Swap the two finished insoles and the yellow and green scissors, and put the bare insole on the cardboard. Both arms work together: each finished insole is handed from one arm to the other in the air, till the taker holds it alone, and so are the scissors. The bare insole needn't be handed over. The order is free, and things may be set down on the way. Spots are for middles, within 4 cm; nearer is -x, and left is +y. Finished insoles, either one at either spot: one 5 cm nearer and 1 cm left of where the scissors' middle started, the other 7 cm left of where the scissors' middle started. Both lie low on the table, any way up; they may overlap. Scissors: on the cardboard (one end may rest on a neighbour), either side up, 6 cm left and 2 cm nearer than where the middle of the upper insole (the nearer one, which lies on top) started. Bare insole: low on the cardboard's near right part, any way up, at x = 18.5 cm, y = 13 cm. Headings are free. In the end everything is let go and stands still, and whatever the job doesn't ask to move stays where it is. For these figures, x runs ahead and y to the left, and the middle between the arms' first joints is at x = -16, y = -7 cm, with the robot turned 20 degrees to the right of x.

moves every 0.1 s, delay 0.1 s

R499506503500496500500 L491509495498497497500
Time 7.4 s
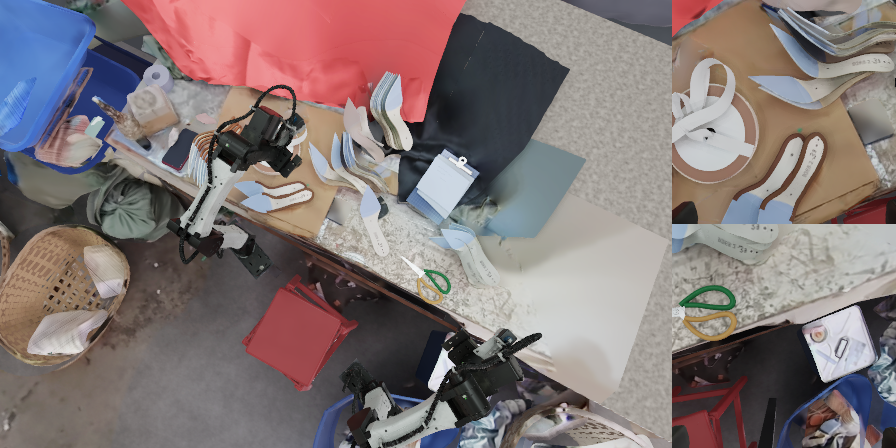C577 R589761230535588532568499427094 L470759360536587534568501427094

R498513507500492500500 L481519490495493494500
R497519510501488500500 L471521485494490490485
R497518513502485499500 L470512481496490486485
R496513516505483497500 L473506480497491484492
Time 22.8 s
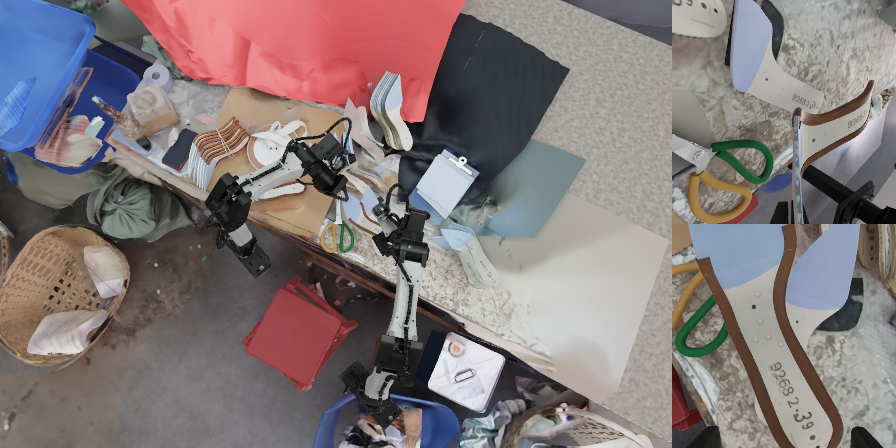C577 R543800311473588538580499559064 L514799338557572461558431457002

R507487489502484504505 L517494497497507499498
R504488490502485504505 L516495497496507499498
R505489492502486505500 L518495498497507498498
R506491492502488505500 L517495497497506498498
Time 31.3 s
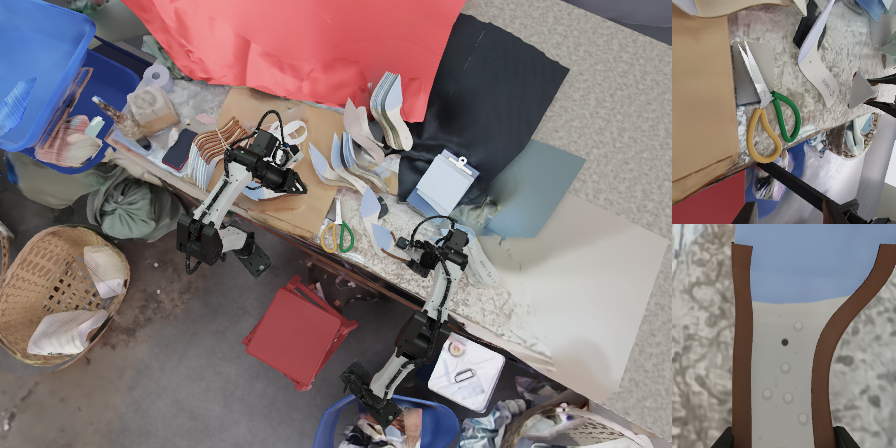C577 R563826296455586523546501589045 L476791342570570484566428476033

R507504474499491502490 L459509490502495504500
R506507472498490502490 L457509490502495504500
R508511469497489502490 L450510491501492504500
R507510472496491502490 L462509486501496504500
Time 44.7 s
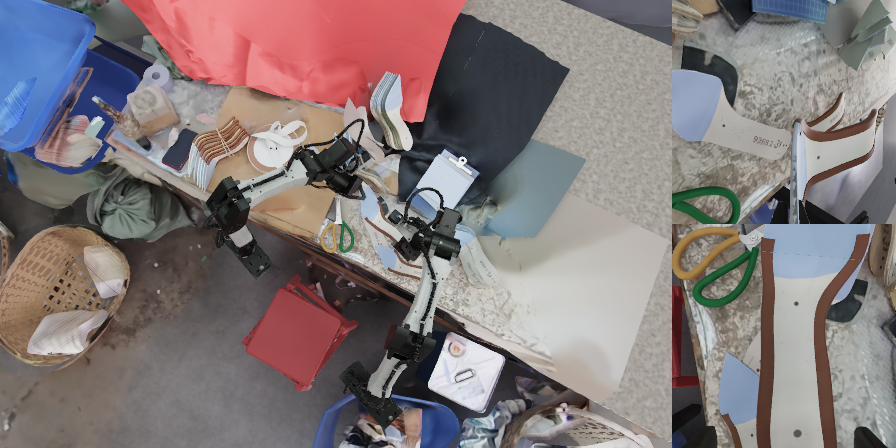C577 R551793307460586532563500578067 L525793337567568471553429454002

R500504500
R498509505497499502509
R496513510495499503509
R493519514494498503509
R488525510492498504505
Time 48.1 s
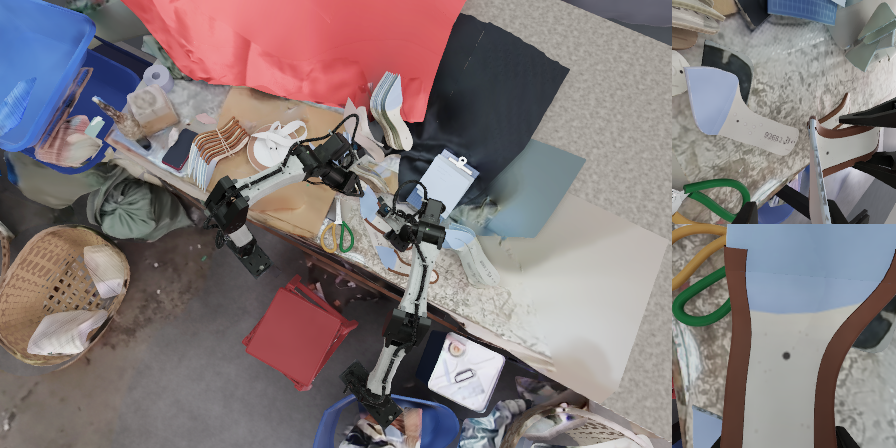C577 R545810313456587524561509578045 L519791341567569472554429454033

R519505473503499499490 L490486489510522496500
R522495467506498498490 L497501483510526497500
R522486469510496496490 L501510482510527498500
R515484483511496496490 L502510485506521499500
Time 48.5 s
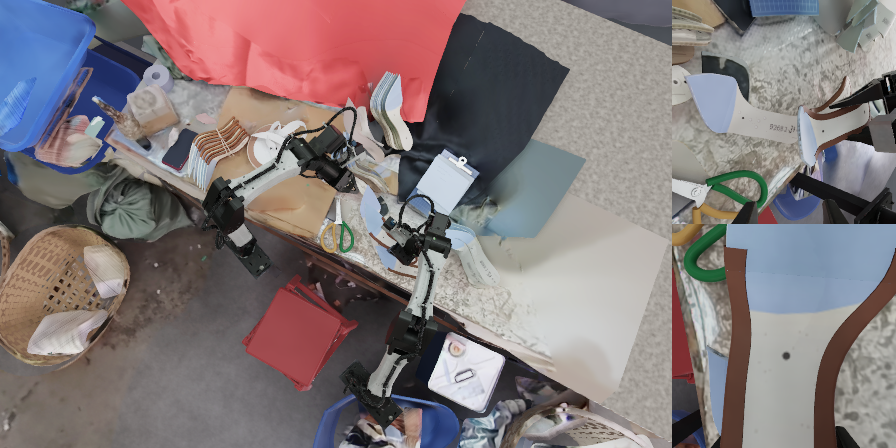C577 R550816302455587520563514577045 L517788341565569469542433439033

R514488481510495497490 L503512485506522500500
R514494476508495498490 L504511486508523499500
R510496479506495498490 L504508488506519499500
R514495475506496498490 L503511486506520499500
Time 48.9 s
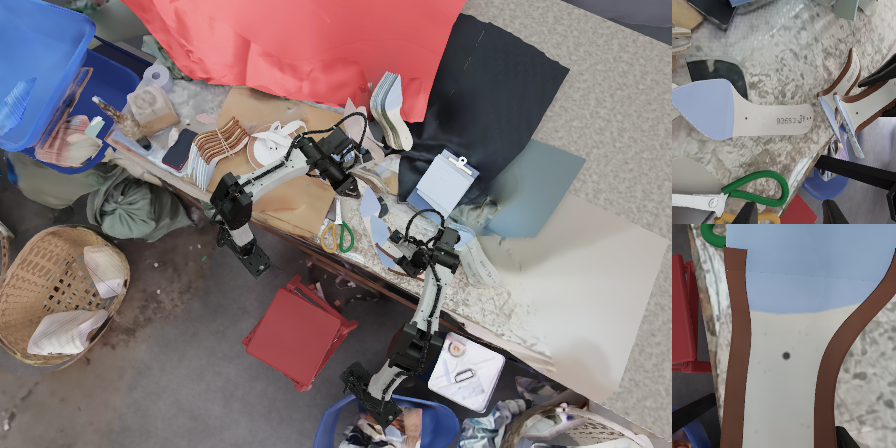C577 R555815292456586523562511578045 L520792338559571462525439425033

R515493473507496497490 L503512486507522499500
R510494478505496498490 L502509488505518500500
R514493475505496497490 L503512487506519500508
R514495472506495497490 L502513487507521500508
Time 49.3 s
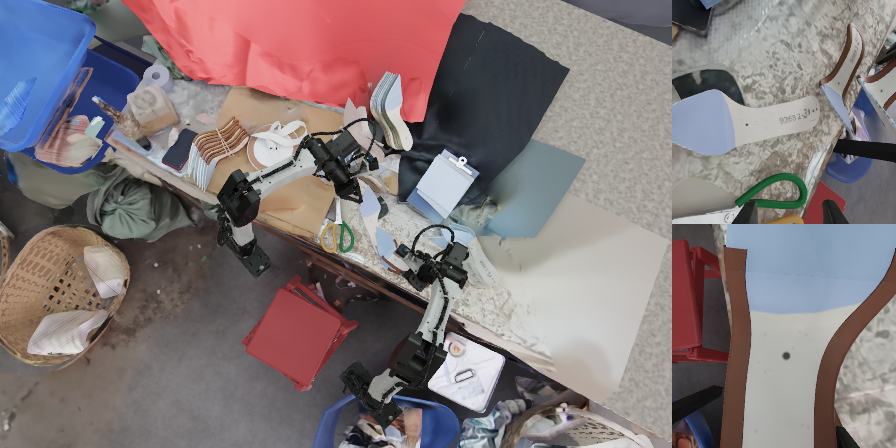C577 R559815285457586526561507579045 L521795336555572458510445417036

R509497475504496498490 L501511489506517501500
R512496472504496498490 L501514489507519501506
R514496470505495498490 L500516489509521502506
R509497474504495499490 L500513492507517502500
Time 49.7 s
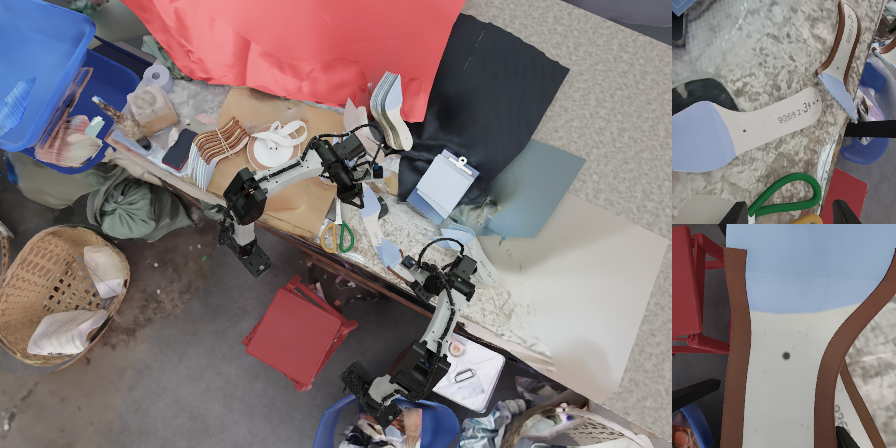C577 R563816277457586526560506580045 L523798334551573455495450413044

R511499471504496499490 L500516491508519503507
R510501468503495499490 L498518490509520503506
R505501473502495499490 L498515492508517503500
R508506472503496499490 L497517490508519503507
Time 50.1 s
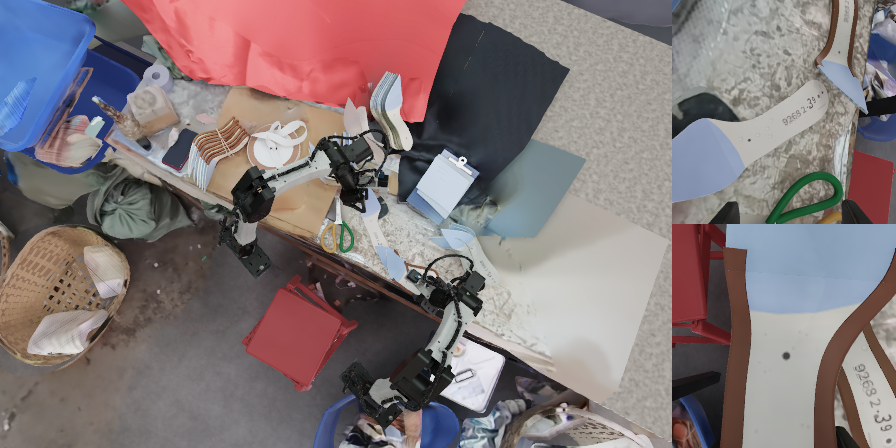C577 R568818266457586527560505580045 L525802332544576453476460412051

R508511470503495499490 L498518491509521503507
R505510476502495499490 L500520490511524503509
R504503487502496498490 L500523488512525503506
R501498498503496497490 L498524487512526503507
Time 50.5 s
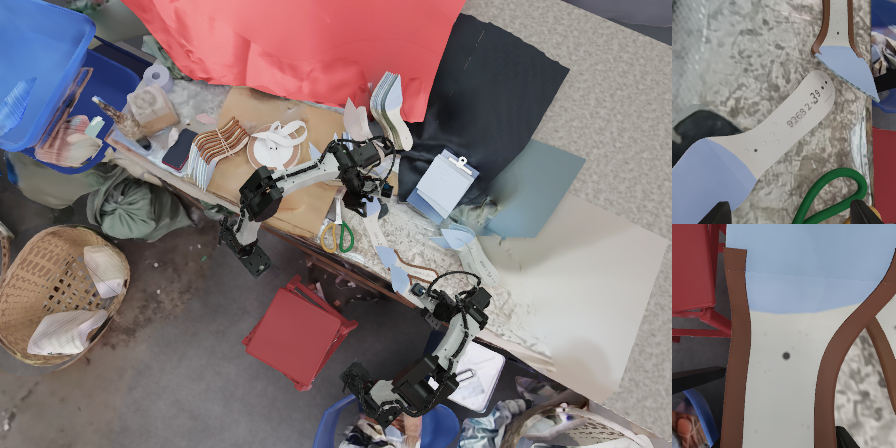C577 R570821259456585527559505581045 L528805331539580453460469414061

R499497499502496498490 L497523489513526503500
R498497498501497498490 L498523491513527503500
R497496498501497499490 L498523491513527503500
R497497498 L497523490513527504500
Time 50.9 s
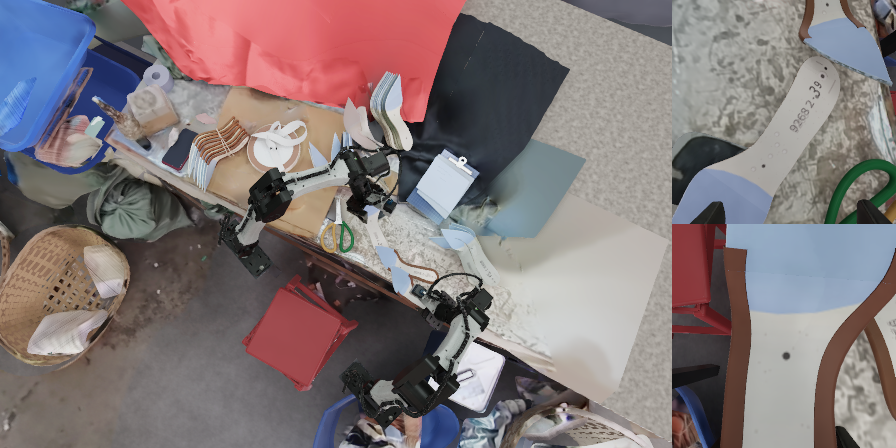C577 R570821259457586528557502582045 L531811328530585457436484425066

R497498498 L496524490513526504500
R497500498 L493518493509519505500
R497500498 L492518494509518505500
R498500498 L493516496508517505500
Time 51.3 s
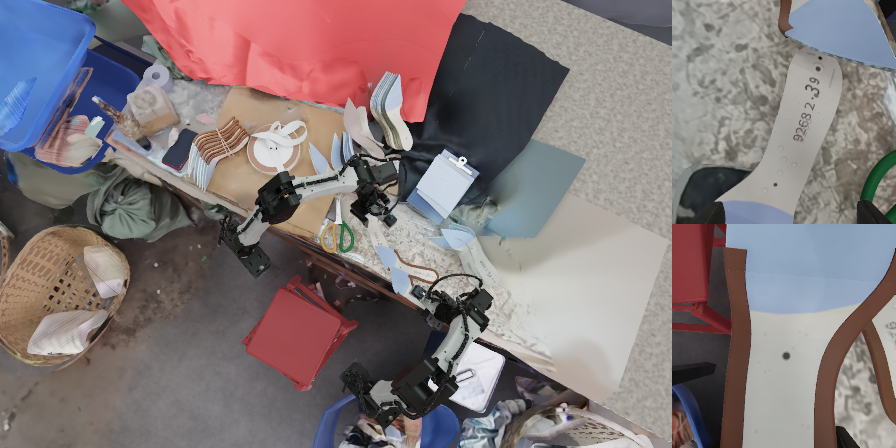C577 R570820259457586529556500583045 L532816326524589460423493437066

R498500498 L494516495508517505500
R498500498 L493514495506513506500
R498500498 L491514495506511507500
R498500498 L492514496506511507500
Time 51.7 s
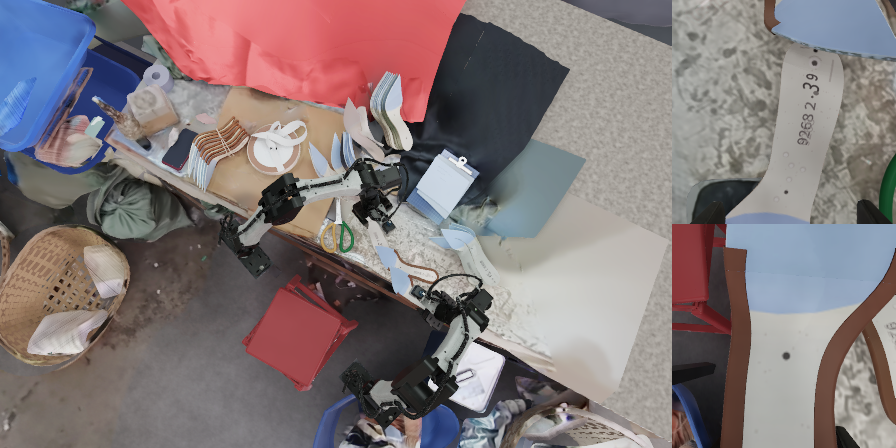C577 R570820259457586529556500583045 L534818325521591464414499448066

R498500498 L493515496506512506500
L493516494506513506500
L492514495505511506500
L492512497504507506500
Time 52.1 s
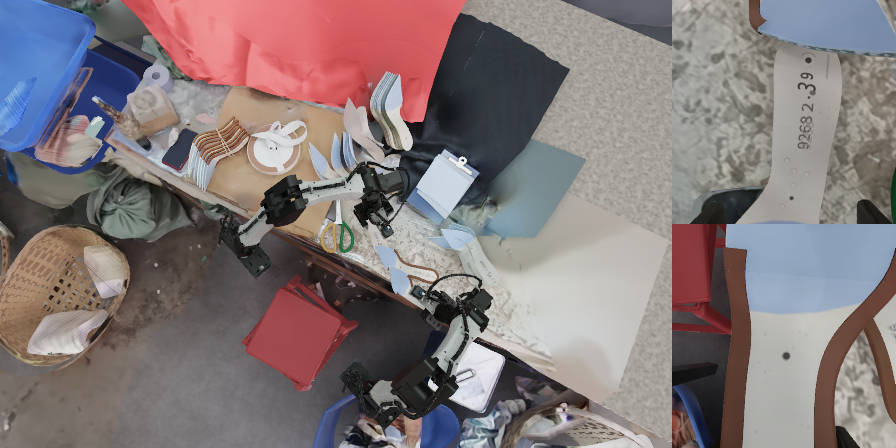C577 R570820259456586528556501583045 L534821324518593467410502457066

L492509499502505506500
L492509500502503507500
L492508500501502507500
L492508499501502507500
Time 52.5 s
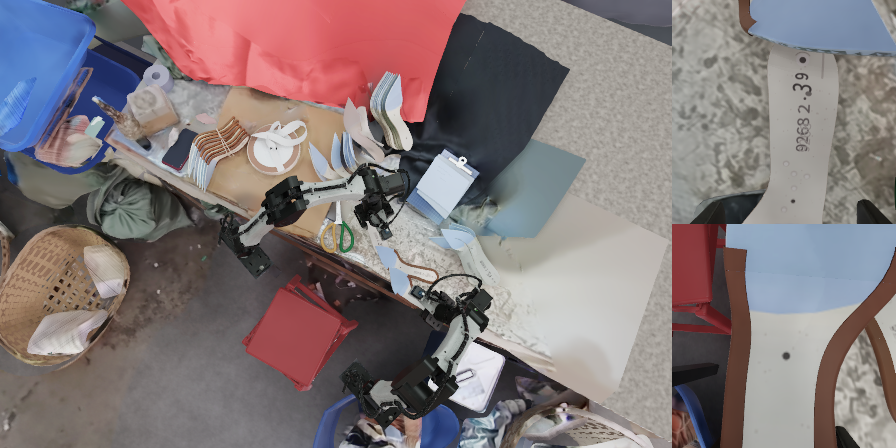C577 R570820259456585528556502583045 L534821324517593468409503460066

L490507498500501507500
L490505497500501506500
L493502497500501504500
L496500499
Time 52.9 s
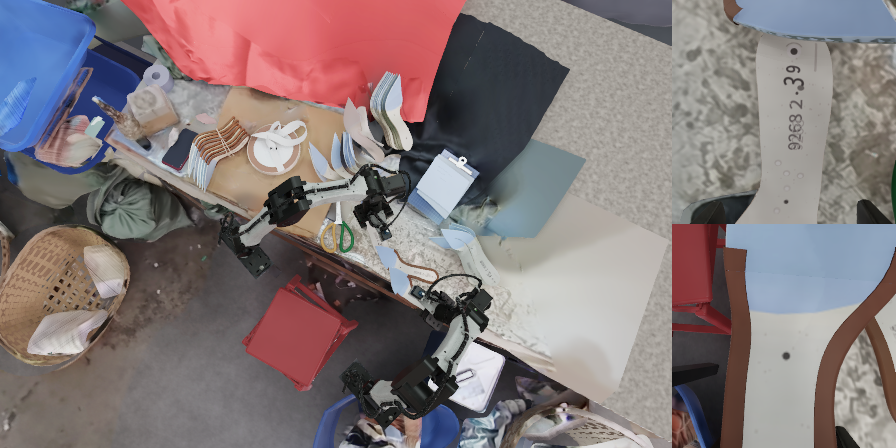C577 R570820259456585528556502583045 L533823324512594469408499461066

hold
hold
hold
hold
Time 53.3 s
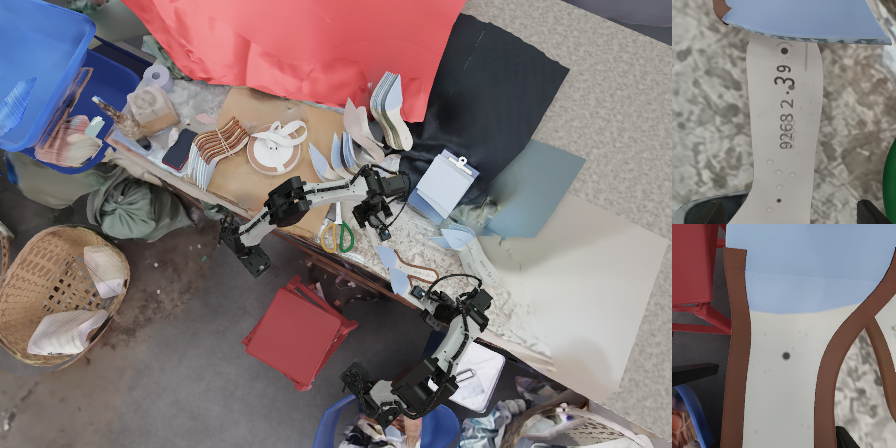C577 R570820259456586528556502583045 L532823324511594469408498461066

hold
R504498507499500499490
R508497514499500498490
R511495519499501497490
R515495522499501497490
R513501517497502498490
R511506513496502500490
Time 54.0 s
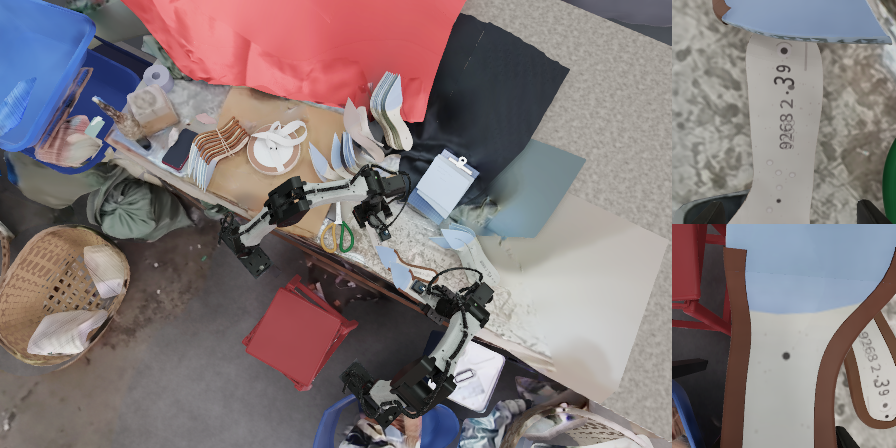C577 R572816264460587529555497583045 L532823324511594469408498461066

R507510507496502501490
R506509505496502502490
R506515504497502501490
R506521504497501501490
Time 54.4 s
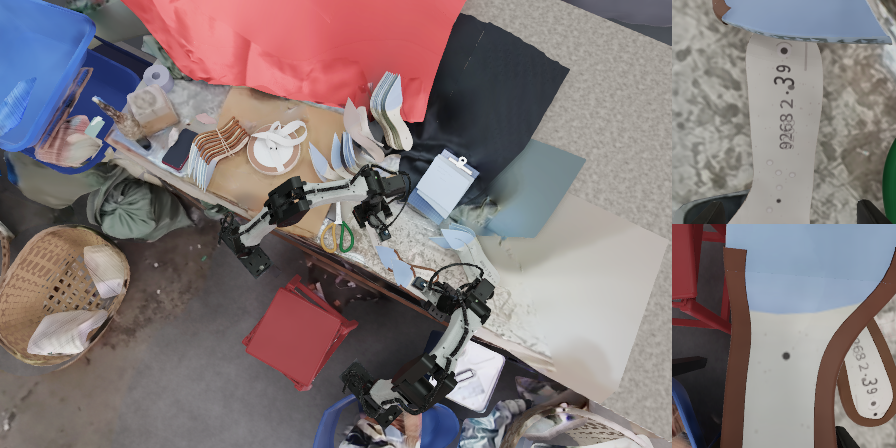C577 R572816265460587528556498583045 L532823324511594469408498461066

R506527505
R506533505
R506537505 L503507496499500498500
R507538506 L506513492498500497500
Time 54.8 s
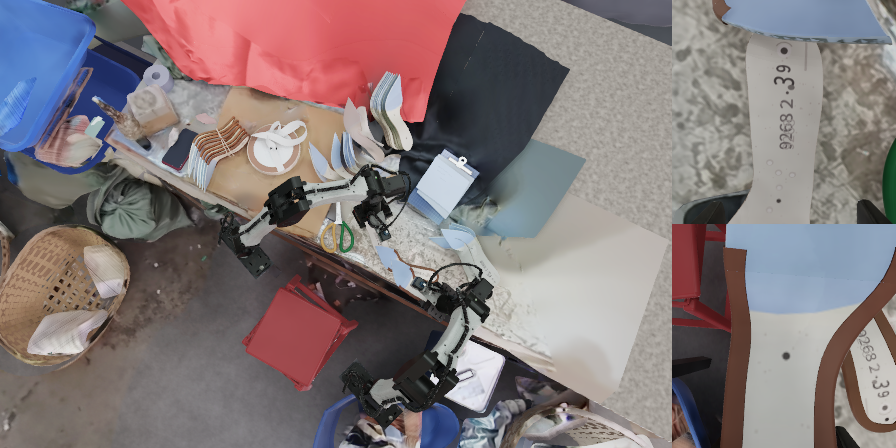C577 R572821264459587526556501583045 L532823324511594469408498461066

R508537507 L507521489498501496500
R509536508 L508527485498501496500
R508533507 L509527484498501497500
R508531507 L511525485498500497500
